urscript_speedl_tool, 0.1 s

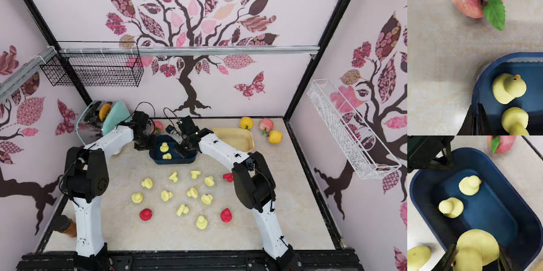R -111 692 517, -44 80 41, 57 -11 82, 49. L -268 745 561, 10 93 34, 99 -12 4, 6. Camera 796, 0 76 65, 100 0 0

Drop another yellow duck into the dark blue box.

speedl(in_tool([0.063, 0.014, 0.072, -0.12, 0.13, 0.13]), a=5) # right
rq_move(236) # right
speedl(in_tool([0.000, 0.000, 0.000, 0.00, 0.00, 0.00]), a=5) # left
rq_move(255) # left
